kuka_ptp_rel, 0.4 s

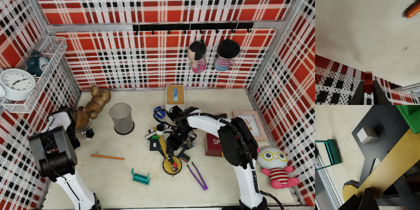R joints 35 123 91 -59 -35 -17, 278 3 59, -34 46 -82, 67 -50 -56, 0. L joints 23 109 77 -61 -19 75, 287 485 70, -18 28 -94, -80 -60 -2, 12. Camera -124 52 898, 64 0 -77, -1 -100 -1

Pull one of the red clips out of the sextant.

L: PTP_REL {A1 -1.36, A2 2.31, A3 -2.16, A4 4.17, A5 0.09, A6 -1.45}
L: GRIP(8.5)
